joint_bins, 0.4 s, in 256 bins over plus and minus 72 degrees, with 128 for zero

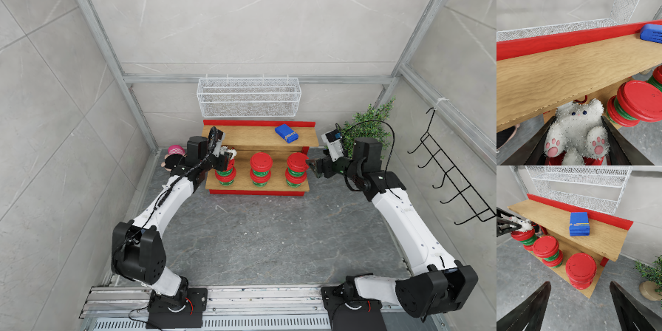R joints 7 75 76 -29 -22 -11, 386 -191 323, 76 48 -44, 53 -85 -1, 81. L joints -15 90 75 -12 12 6, 462 151 268, 79 -42 -44, -46 -89 0, 60. Camera -118 64 879, 64 -1 -77, -1 -100 0

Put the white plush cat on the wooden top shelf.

128 128 128 128 128 128 216 127 121 125 119 127 127 52
